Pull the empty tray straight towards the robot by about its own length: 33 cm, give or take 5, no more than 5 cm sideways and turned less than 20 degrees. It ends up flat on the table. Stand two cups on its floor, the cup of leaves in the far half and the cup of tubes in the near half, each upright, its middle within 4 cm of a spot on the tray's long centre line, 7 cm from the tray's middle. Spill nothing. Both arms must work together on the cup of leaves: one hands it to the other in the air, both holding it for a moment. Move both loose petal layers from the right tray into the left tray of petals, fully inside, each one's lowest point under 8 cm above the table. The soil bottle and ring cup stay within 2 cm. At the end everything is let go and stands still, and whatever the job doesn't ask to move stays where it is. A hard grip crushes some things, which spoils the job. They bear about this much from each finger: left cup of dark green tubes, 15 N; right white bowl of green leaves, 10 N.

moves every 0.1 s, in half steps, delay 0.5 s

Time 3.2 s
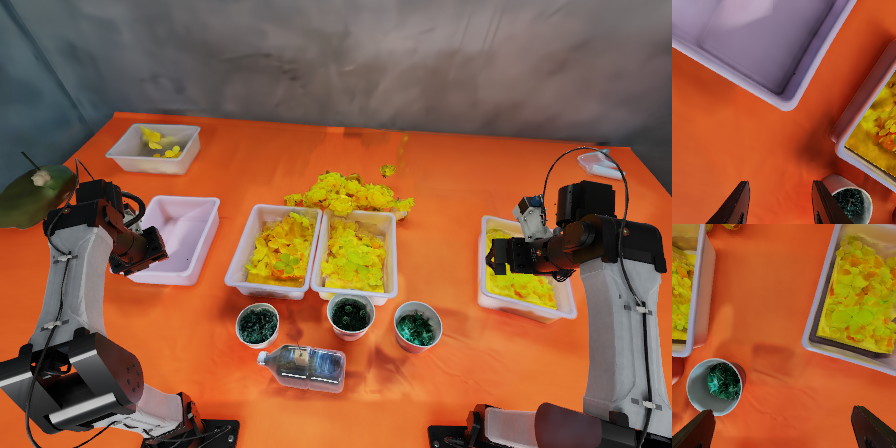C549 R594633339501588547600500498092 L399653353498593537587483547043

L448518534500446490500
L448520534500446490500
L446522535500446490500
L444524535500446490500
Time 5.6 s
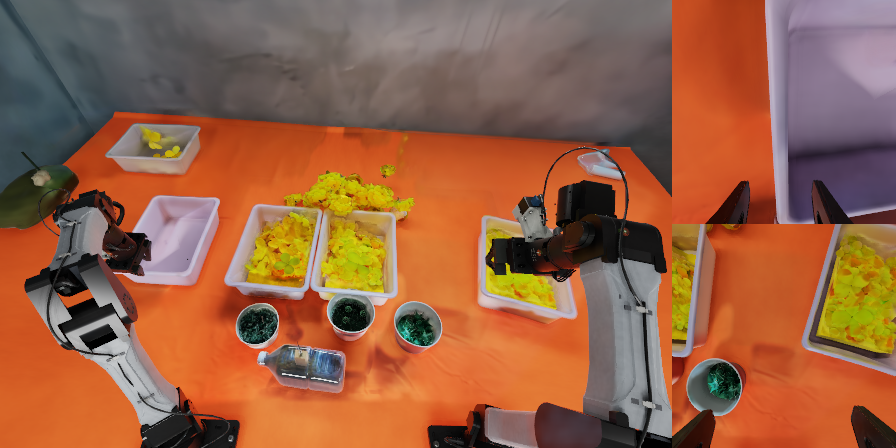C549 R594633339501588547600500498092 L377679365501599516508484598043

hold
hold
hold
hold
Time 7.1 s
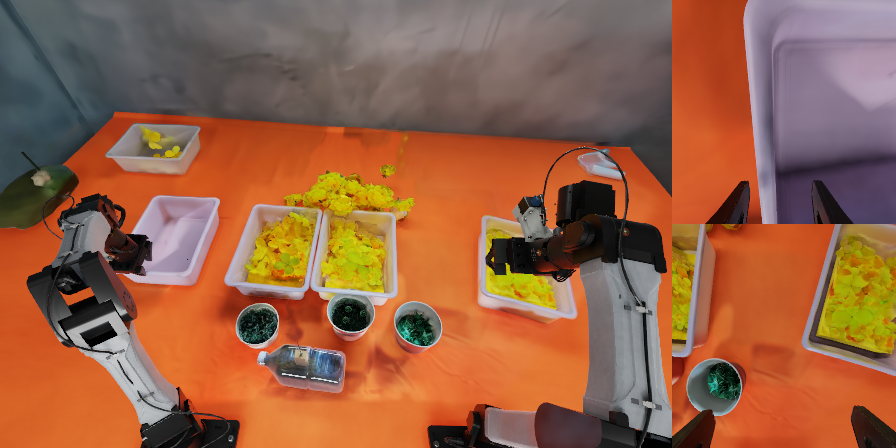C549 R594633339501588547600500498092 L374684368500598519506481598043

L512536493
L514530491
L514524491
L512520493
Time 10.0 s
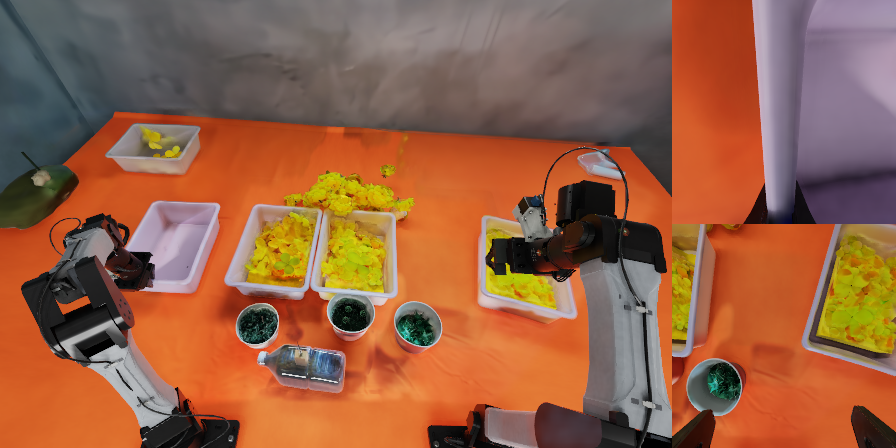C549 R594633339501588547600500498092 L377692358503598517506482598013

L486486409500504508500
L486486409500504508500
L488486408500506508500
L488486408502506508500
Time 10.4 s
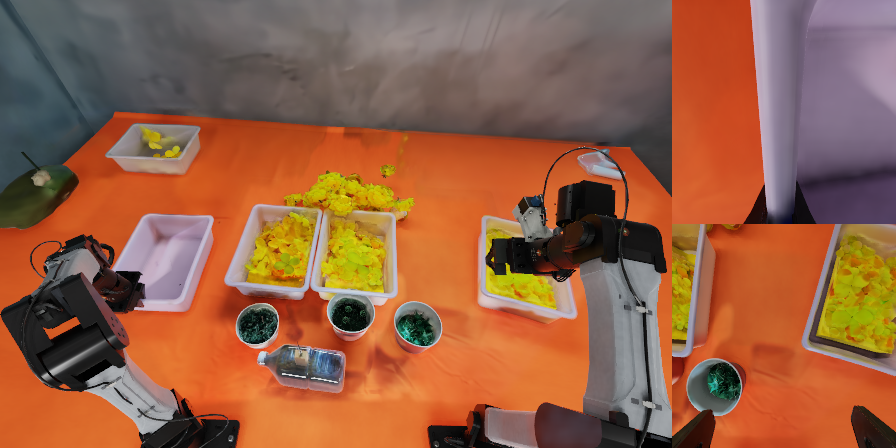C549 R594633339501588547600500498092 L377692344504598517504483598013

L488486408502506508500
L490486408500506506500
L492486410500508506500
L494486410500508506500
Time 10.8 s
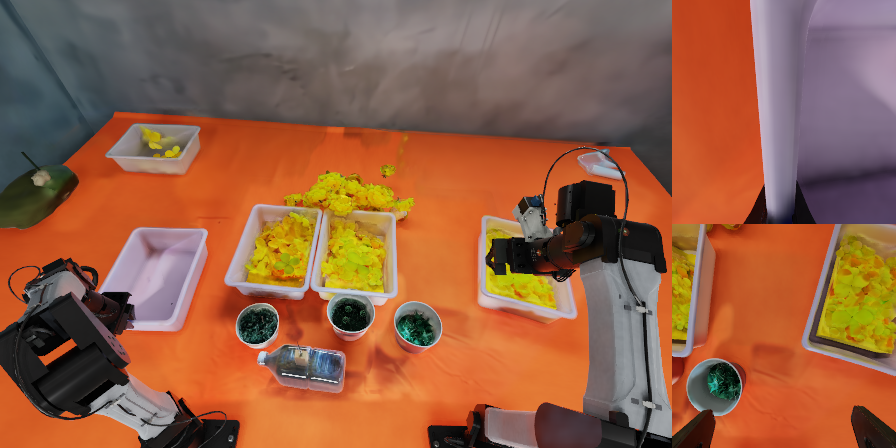C549 R594633339501588547600500498092 L376692329504598517504483598013

L496486410500510506500
L496488414500510508500
L497488440500510508500
L497490446500510506500
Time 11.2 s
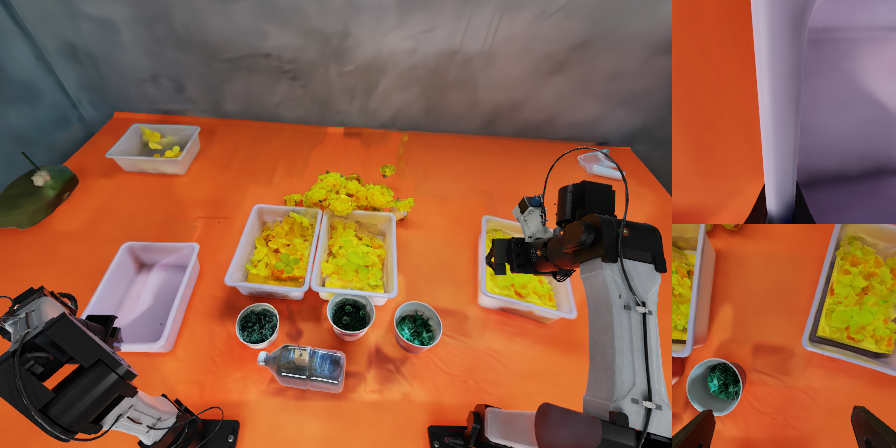C549 R594633339501588547600500498092 L374692315503598518503482598013

L498490448500510506500
L499490446500508506500
L500490456498508506500
L500490462498506506500
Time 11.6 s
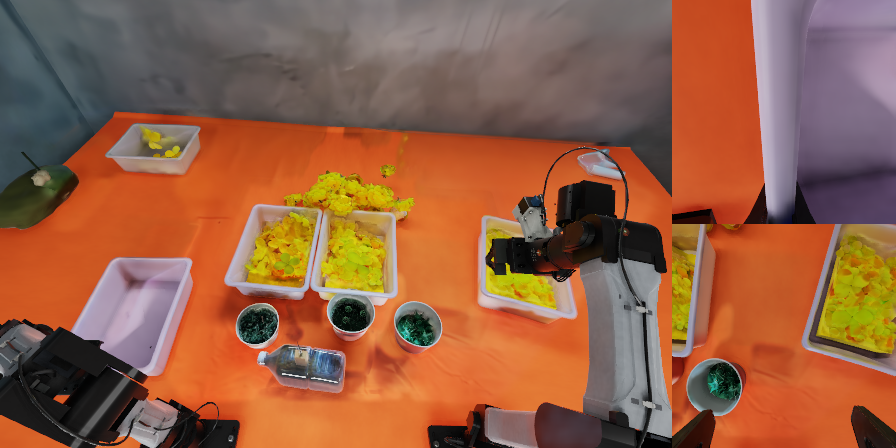C549 R594633339501588547600500498092 L374692302503598519502481598013

L500492466498506506500
L501492468498506506500
L501492470498504506500
L501492470498504504500
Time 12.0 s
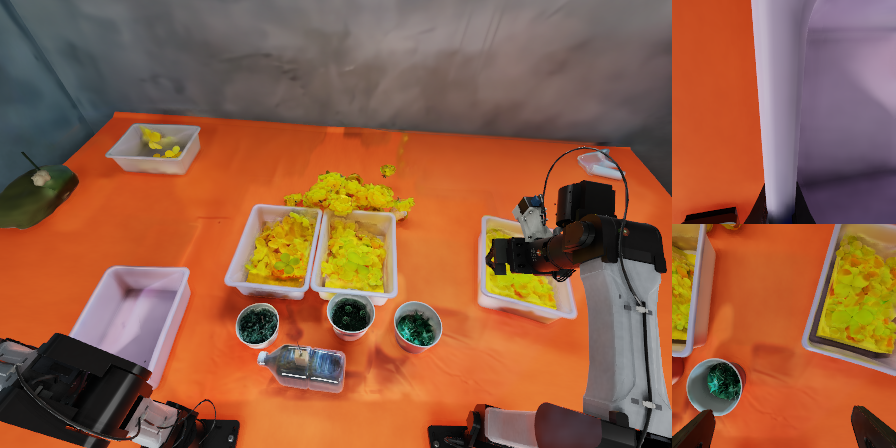C549 R594633339501588547600500498092 L373692294503598519504481598013

L501492470496504504500
L501492470496504504500
L501492476496504504500
L503492482496504504500
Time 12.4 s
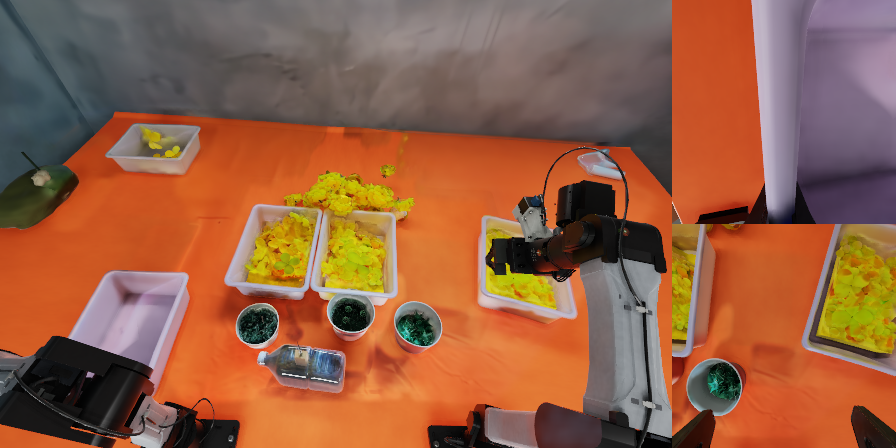C549 R594633339501588547600500498092 L373692291503598520505480598012

L503492486496502504500
L503492486496502504500
L503492486496502504500
L503492486496502504500
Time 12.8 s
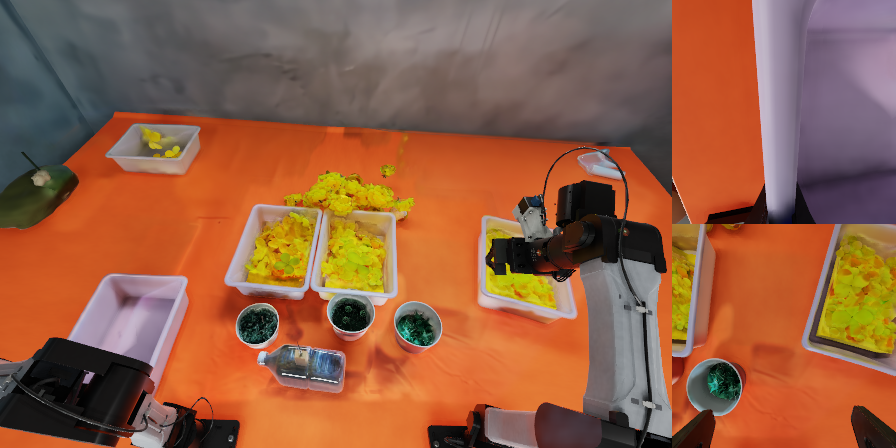C549 R594633339501588547600500498092 L373692288502598521505479598012

L501494488496502504500
L498496492
L498498494
L498500494
L498500496
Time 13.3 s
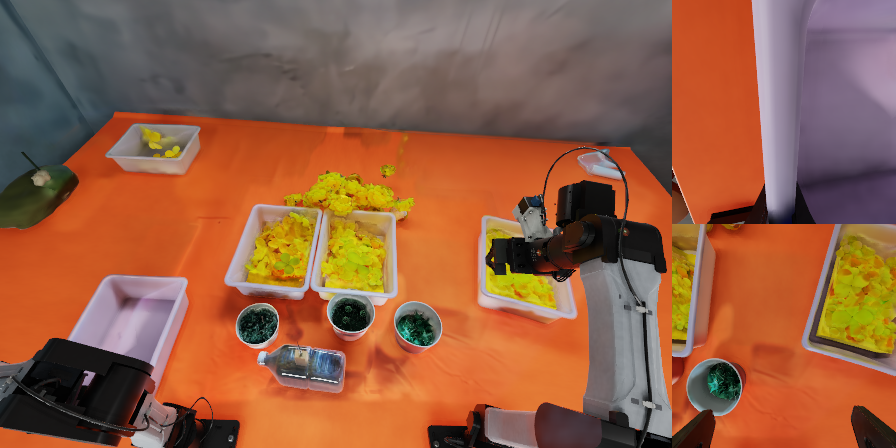C549 R594633339501588547600500498092 L373692287502598520505479598012

L500500496
hold
hold
hold
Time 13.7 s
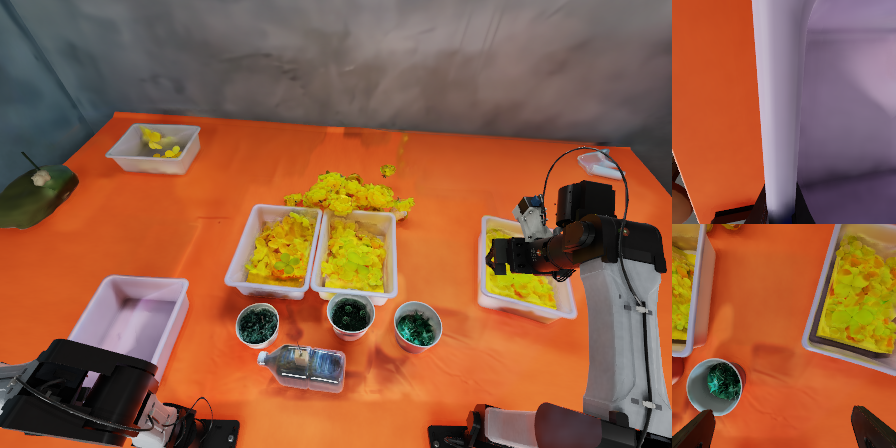C549 R594633339501588547600500498092 L373692287501598520507480598012

hold
R508510506500504500500 L500500498498500500530
R514520509500508500500 L500500498498500500530
R521530511500512500500 L500476502502500500515
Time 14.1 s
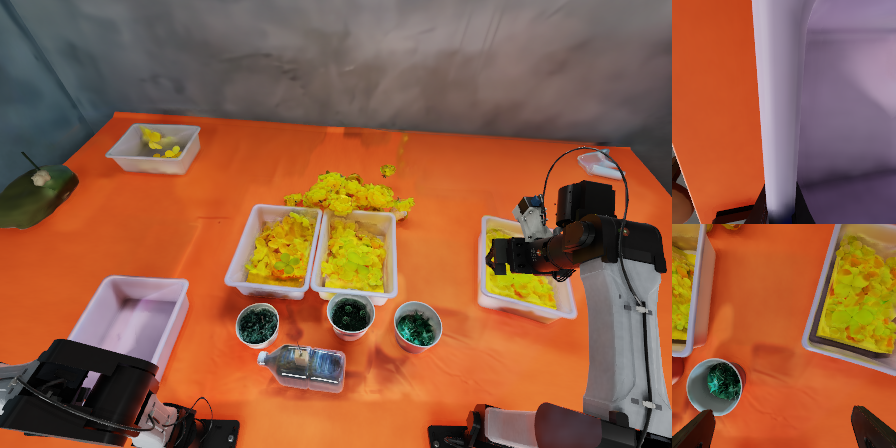C549 R594633339501588547600500498092 L373691286501598520507480598012

R524532509498516500500 L500452504506500500500
R528534509498518500500 L495424514508500504500
R532534509500520500500 L481404525509500512500
R534536508498520500500 L488406541509500512500
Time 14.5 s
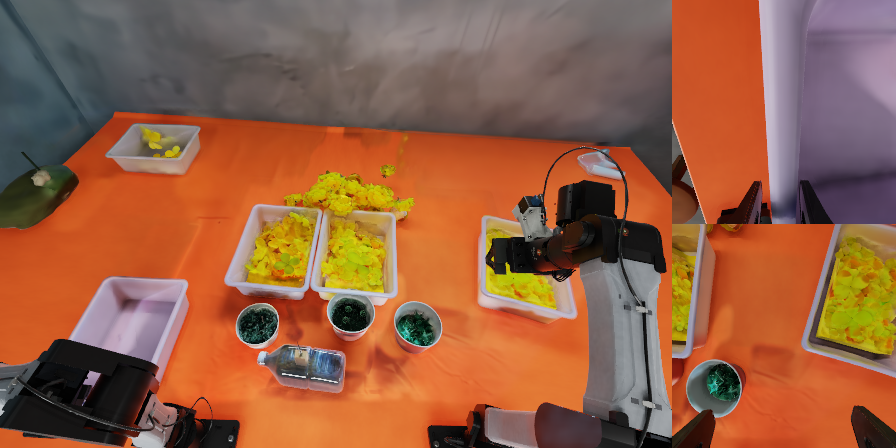C549 R594633340501588548600499498092 L373692285501599517507483598034

R534536506498520500500 L494414552508498510500
R534536508498520498500 L501432554510506508491
R534540508498518500500 L504446552512514509491
R535540510498518500500 L509456554514526509495
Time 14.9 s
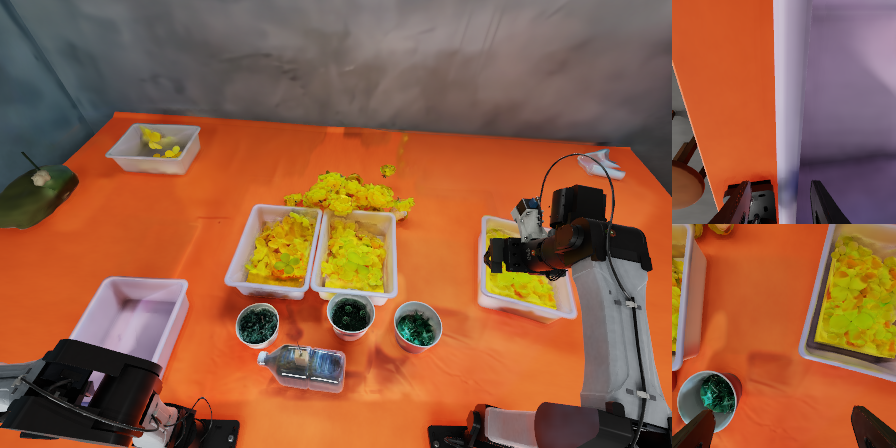C549 R597638343503588548600500494092 L376685284505599515506485599041

R535542510496518500500 L515456557516536509500
R532542509496520500500 L519456563519544511500
R534542508496522500500 L523456571521548511500
R534540506496524500500 L532454579522546509500
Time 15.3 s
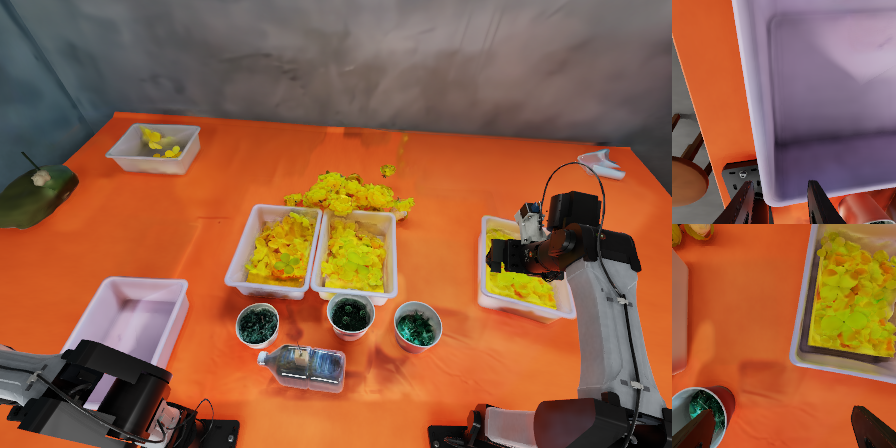C549 R601643346507587549599500486092 L378674289503599515511485598035

R536542508496526500500 L538452582522544507500
R536542508496528500500 L536454576522542507500
R538544508498528500500 L531456571522540505500
R538544506498528500500 L527462563522542505500
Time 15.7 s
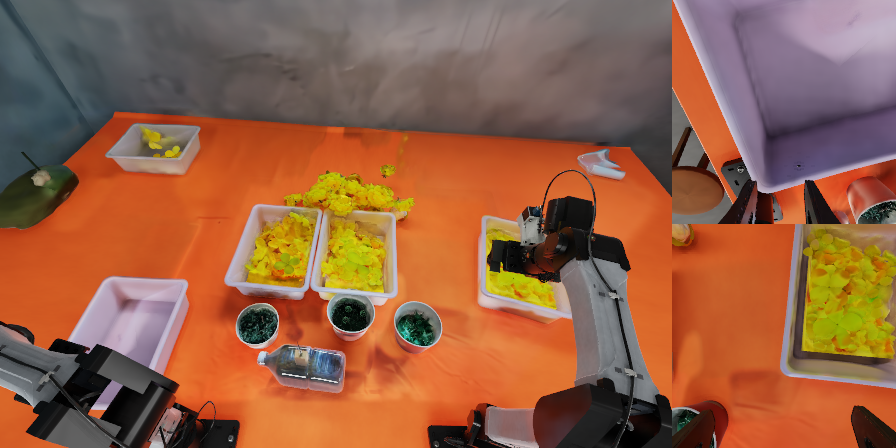C549 R605649349511587549598499479092 L381670294503599516530484594033

R538544504496528500500 L525464559522546505500
R536544506496528500500 L527464557522548505500
R538544506496528500500 L529462557524552505500
R538544504496528500500 L531462559524552503500
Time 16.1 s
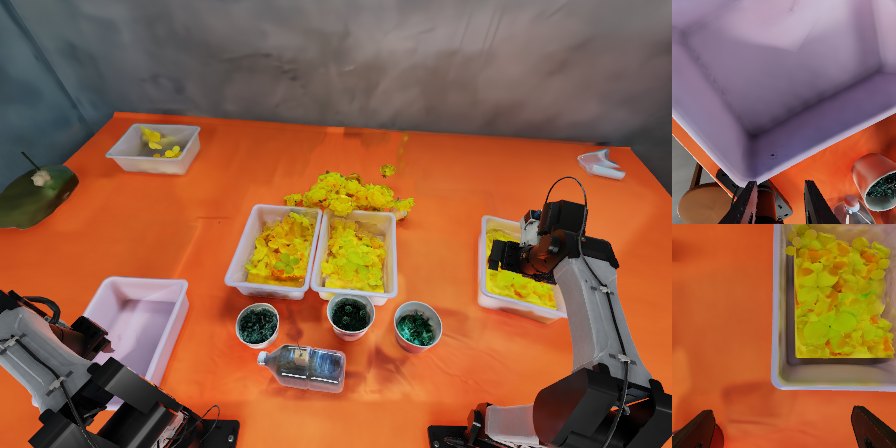C549 R609654352516587547595499470092 L387666303503598519552482583033

R538544504498528498500 L533462561522554503500
R538544506498528498500 L533462563522554503500
R538544504496528498500 L533464563522554503500
R538544504496528500500 L535466562520552501500
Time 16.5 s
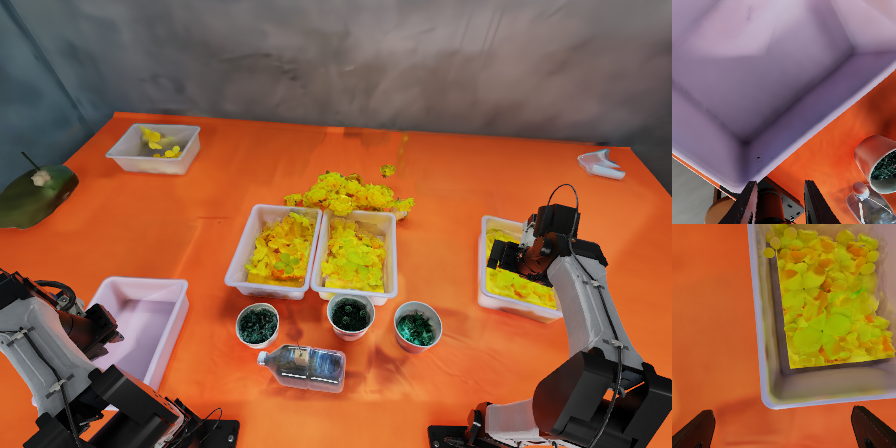C549 R613660355521586546591500459092 L390663309505597523570481569033

R538544502498526500500 L537466562520554499500
R540542502498526498500 L541464564520554499500
R538542502496526498500 L541466564520552499500
R530534499496520498500 L532470553516538495500
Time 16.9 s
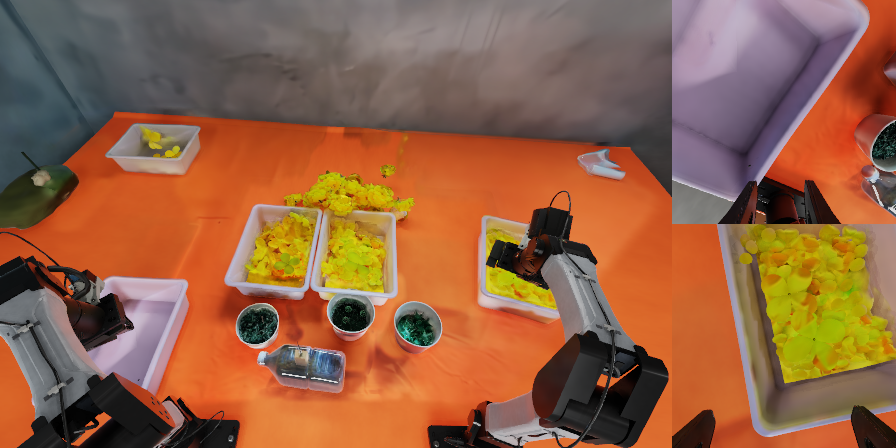C549 R618666358526586544586499450092 L394660314507596526586481547033

R526528497496518500500 L530472547516532495500
R524520495498516498500 L528474545514530495500
R524520497498516498500 L530474545516530495500
R522518497498514498500 L528476543514526493500
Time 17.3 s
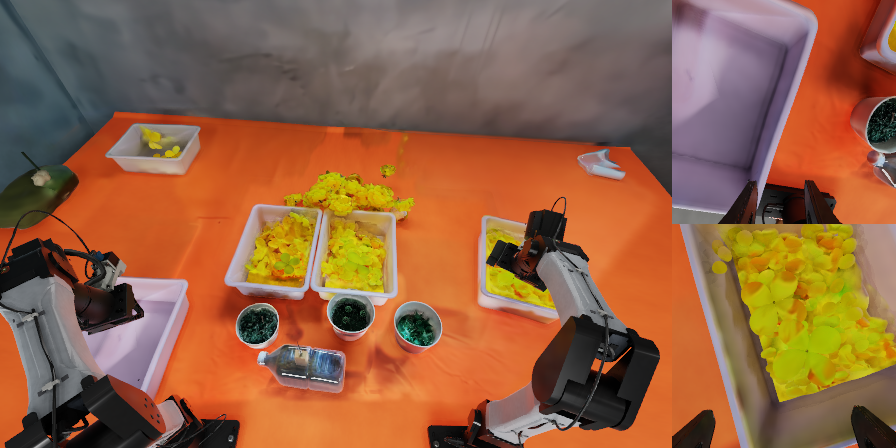C549 R622671361530586541581500441092 L398656321511596528596483522033

R520516495498512498500 L524478537512520491500
R520514495500512498500 L524478535512518491500
R522516497500512498500 L524480535512516491500
R524522495498512498500 L526478535512518491500
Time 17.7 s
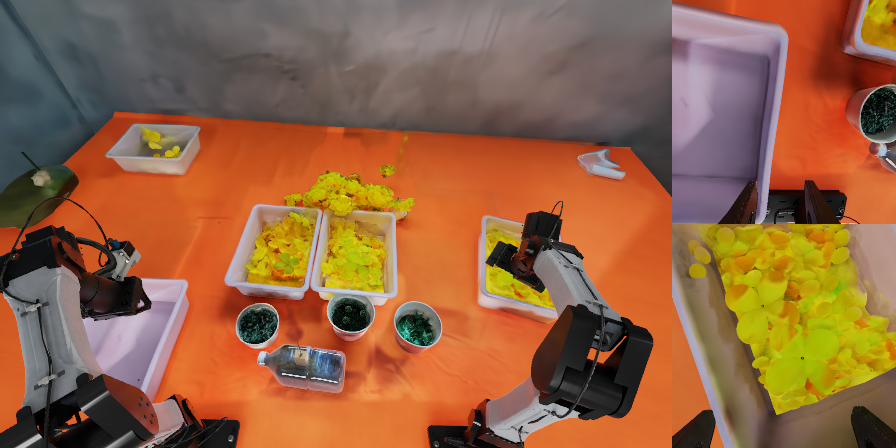C549 R624675362533586538577499436092 L401654325513595528599485505033

R522526495496512498500 L526478535512518491500
R518522491496512498500 L521480531512514491500
R516516489496510500500 L519484527512510489500
R514512489496508500500 L519484525512506489500
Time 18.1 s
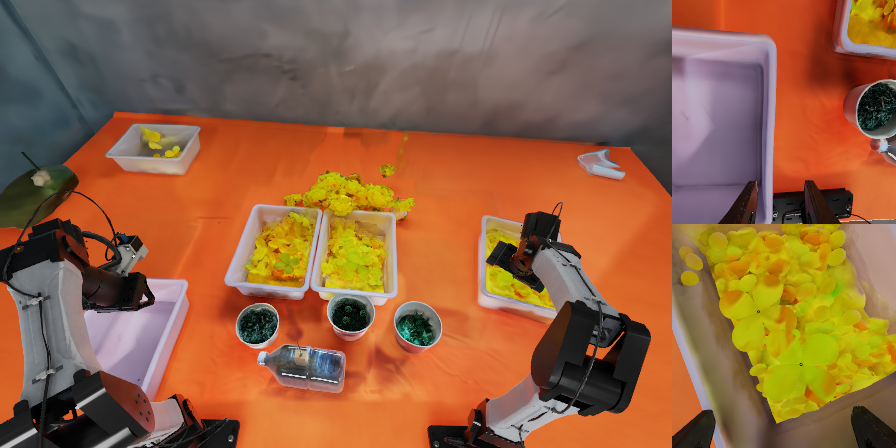C549 R626676363534586538575500434092 L402653327514595528599486496033

R512510491496506498500 L517484525510506490500
R512510491498506498500 L517484525510504490500
R512508491498506498500 L517484525510504490500
R510508492498506500500 L517488519508504490500
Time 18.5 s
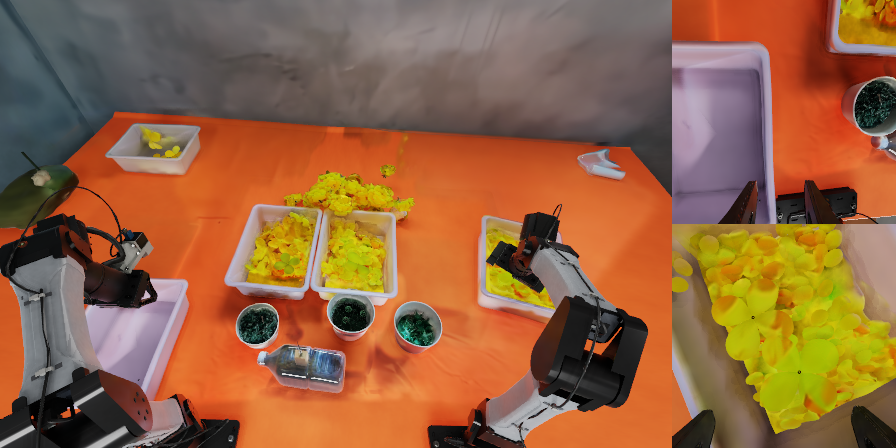C549 R627678364535586537573499432092 L403653329515595528599487491033

R506506494 L511492514506502492500
R502506496 L506496508504500496500
R500504498 L504498504
hold
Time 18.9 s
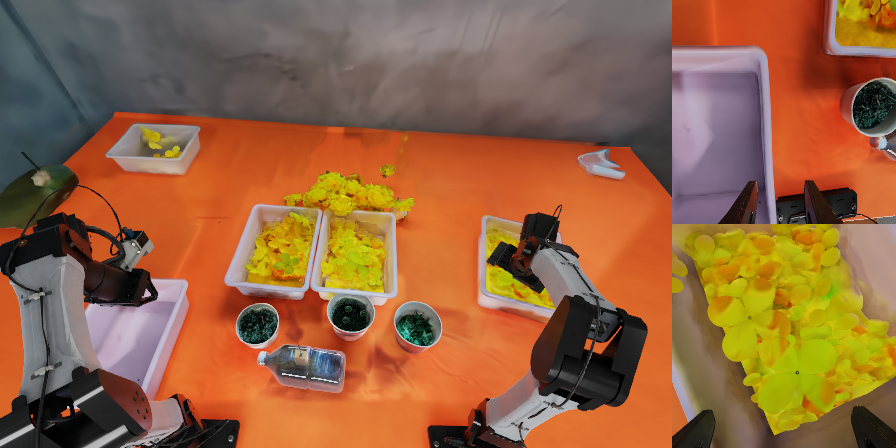C549 R628678363536586537573499431092 L404652330516594529598486489033

hold
hold
hold
R506516502
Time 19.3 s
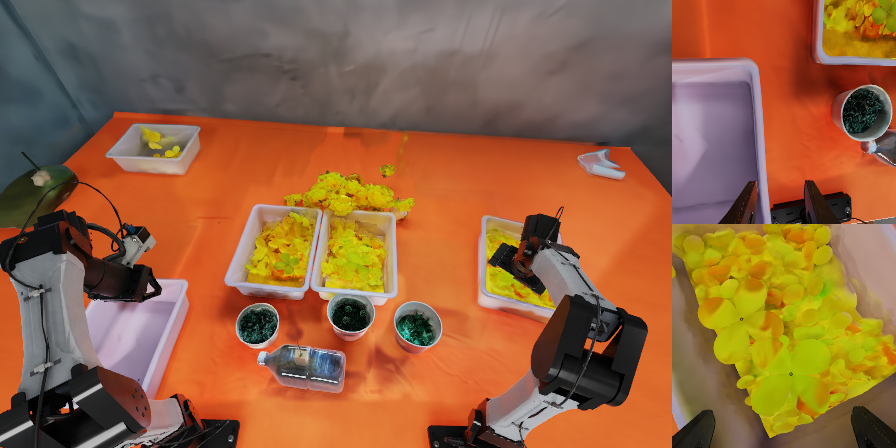C549 R629679363537586535571499430092 L405651332520593531598483487033

R510534506500502500500
R514546505
R510544504
R510534504498502500500
R508524506
R506518506
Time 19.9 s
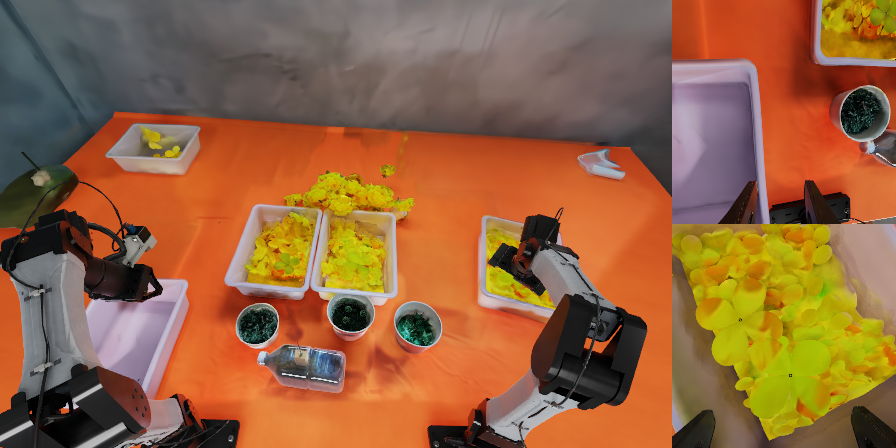C549 R629680363537586536571499429092 L406651332521593531598483487033

R506516504
R506514504
R506516504500502498500
R506516504
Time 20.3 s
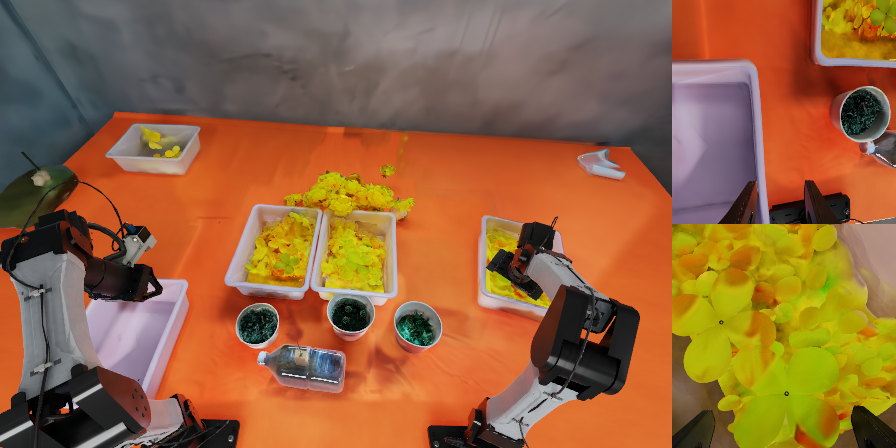C549 R631688364537586534570498428092 L406651332520593532598483488033

R504512502
R502510500
R500506500
R500504500
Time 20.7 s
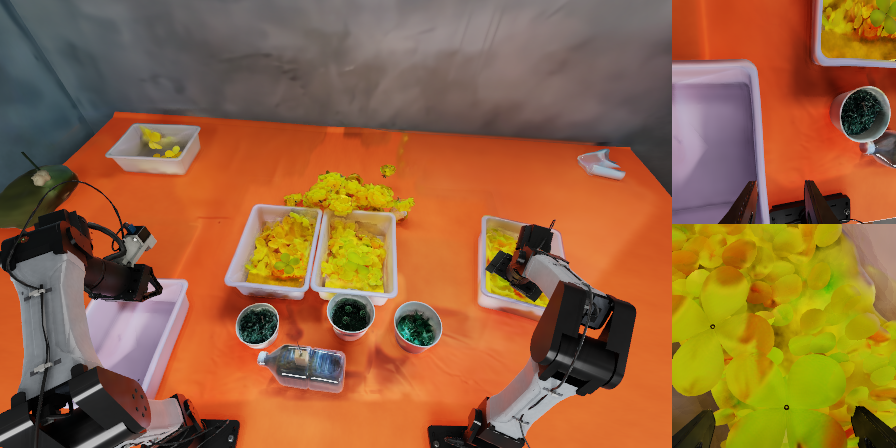C549 R632691364538586534569498428092 L406651332520593532598483488033

hold
hold
hold
R500502500500500502495
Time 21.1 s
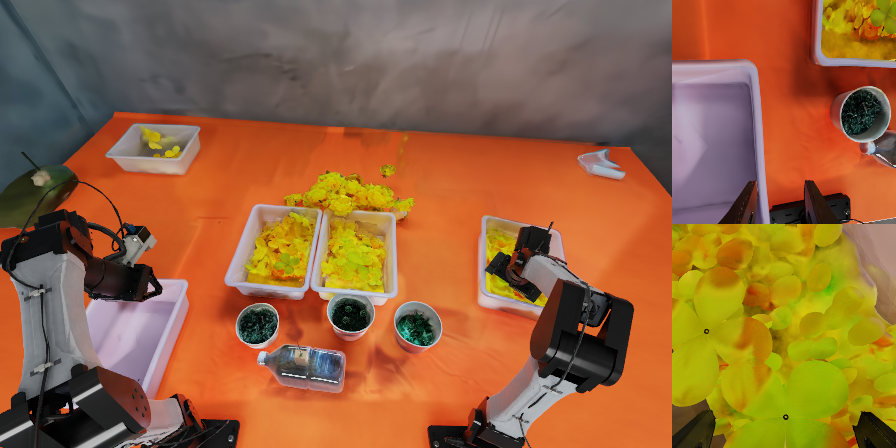C549 R633692365538586534569498427092 L405651332520593532598483488033

R500502500500500502495
R498502500500500502492
R496500502500498502492
R496500502500498502492
R494500502500498502492
R494500504500498502492
R496500504500498502492
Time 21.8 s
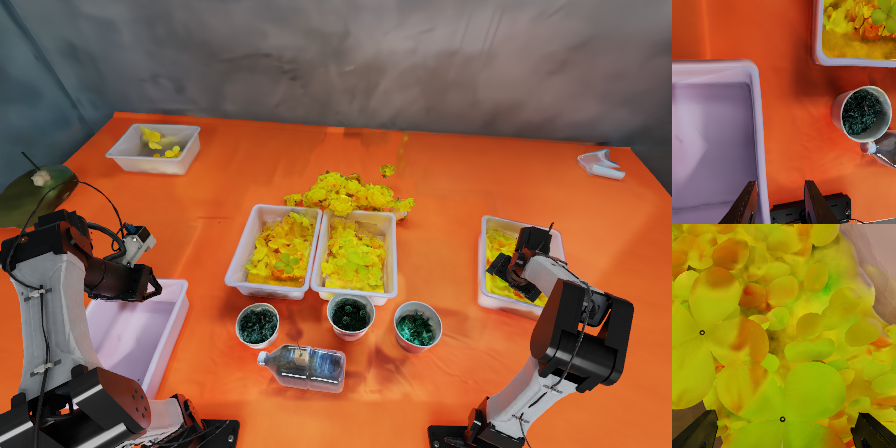C549 R633692364539586533568497427087 L405651332520593532598483488033

R496500502500498502492
R496498502502498500492
R498498502502500500495
R498498502500500500495
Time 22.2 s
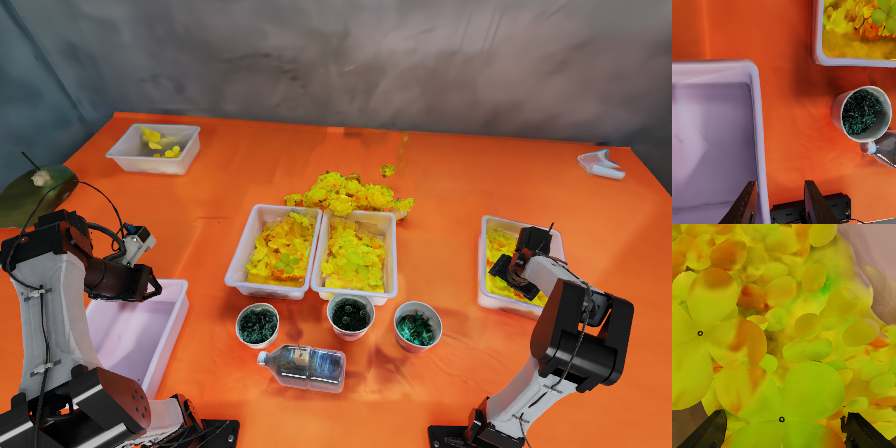C549 R633692364539586533568497427075 L405651332520593532598483488033

R498478502500500500506
R498456502
R500418504
R502384506508500496500
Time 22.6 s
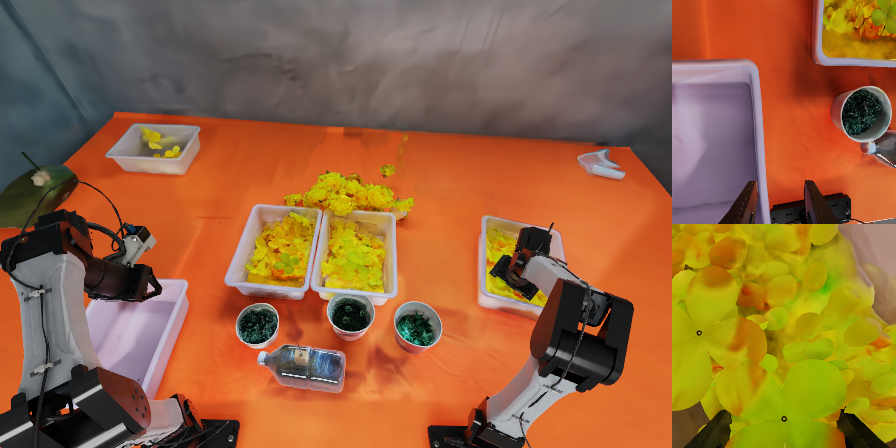C549 R633693364539586533568497427071 L405651332520593532598483488033

R507368514514500491500
R509360520520502489500
R511390520520502489500
R509424516518502489500
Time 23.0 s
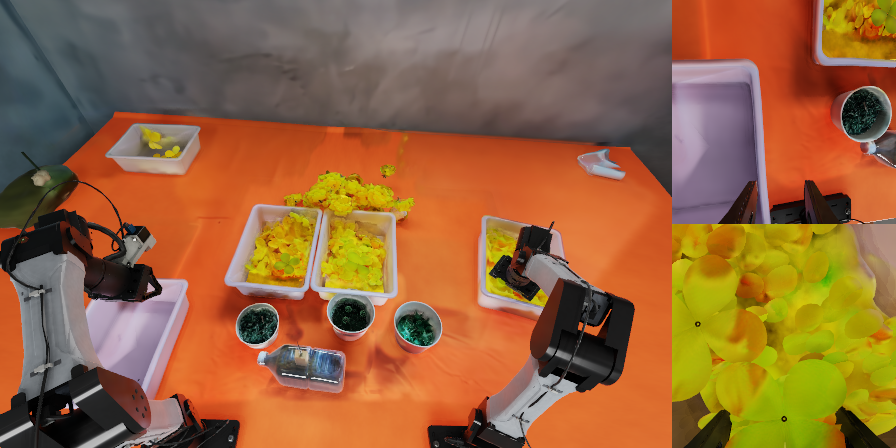C549 R632692362536589529569496427071 L405651332520593532598483488033

R506446510514502491500
R506450508512502491500
R506450508512502491500
R506450508512500491500
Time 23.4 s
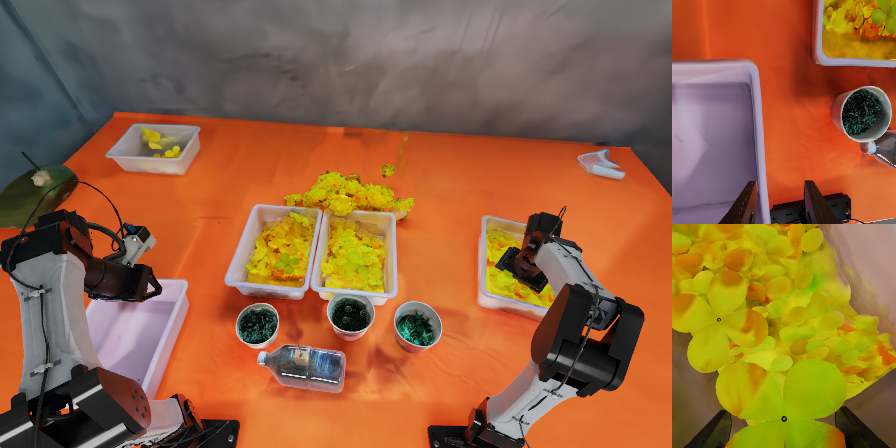C549 R632681362535590528569496428071 L405651332520593532598483488033

R506454508512500491500
R504466506508500494500
R504484504
hold
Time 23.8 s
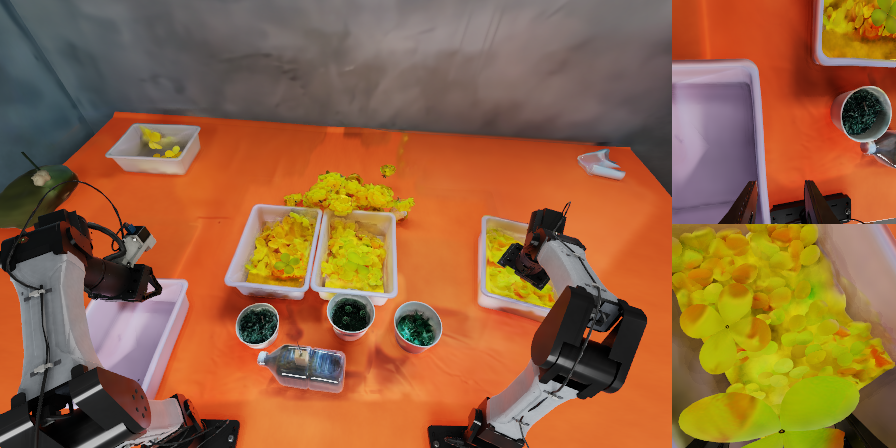C549 R632679363535589529569497427069 L405651332520593532598483488033

hold
hold
R500504500
R498504500
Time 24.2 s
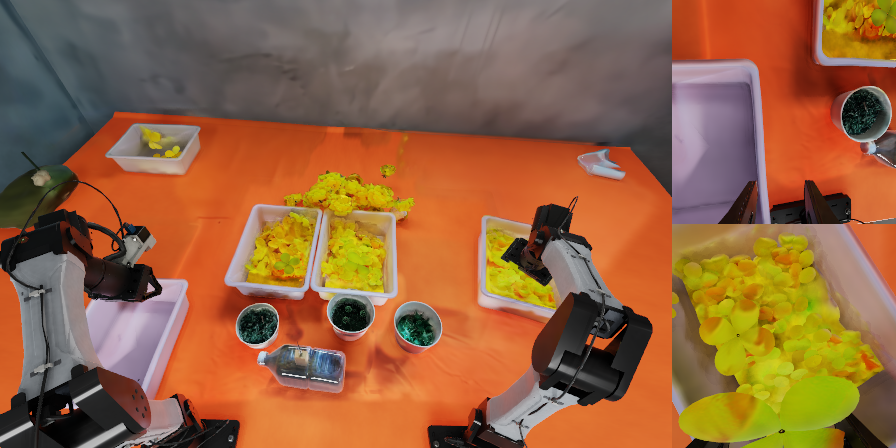C549 R632673364538586534568499427069 L405651332520593532598483488033

R498504500
R498504500
R498504500
hold
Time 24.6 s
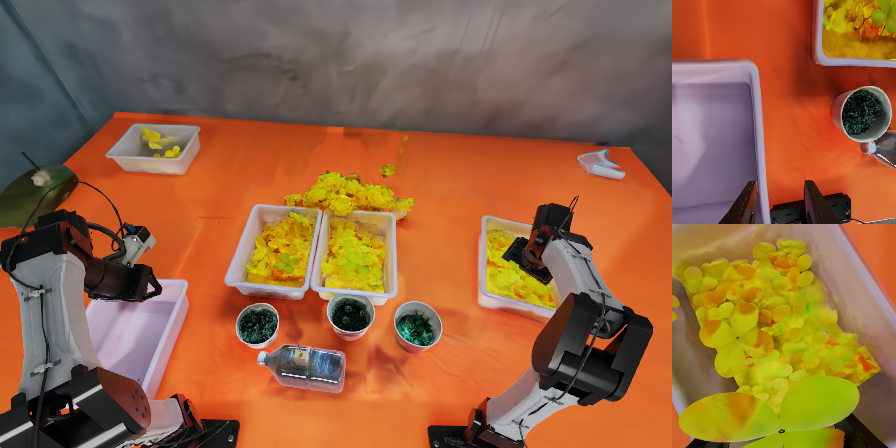C549 R633672364538586533568498427069 L405651332520593532598483488033

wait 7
R476502505502496500500
R450502508504490500500
R426502511504486500500
R418502504504486500500
R418496506508486500500
R420496504508488500500
R420498502508488500500
R420500502506490500500
R422502502506490500500
